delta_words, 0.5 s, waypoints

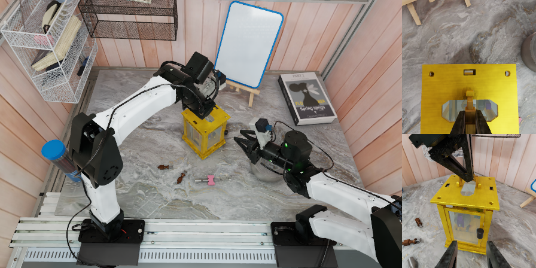R 143 659 416, -75 20 63, 64 0 77, 29. L 33 634 502, 37 87 32, 66 -1 -75, 11. Camera 839, 2 84 54, 100 -2 0

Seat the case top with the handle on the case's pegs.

R right 0 tipaway 0 open 1 L left 3 down 11 away 2 tipaway 0 close 11
